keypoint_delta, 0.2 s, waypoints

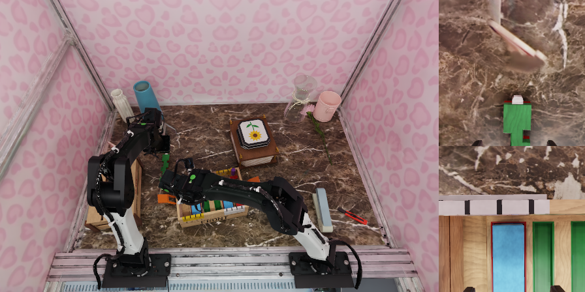R -108 846 365, -8 91 42, 98 0 19, 51. L -256 857 561, -1 94 34, 100 0 3, 45. Camera 940, -2 83 55, 100 2 0

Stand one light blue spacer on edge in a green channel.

R492531515497503496506502499 L496451494505500500496501501
